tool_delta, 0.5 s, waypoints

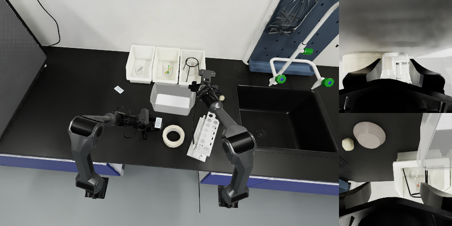R 200 768 604, 17 69 70, -97 1 23, 82. L -52 890 432, 88 47 9, -8 -5 100, 46. Camera 922, 2 87 50, 100 -2 0

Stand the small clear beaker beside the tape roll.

R500500500500500500501 L502503512498495493495
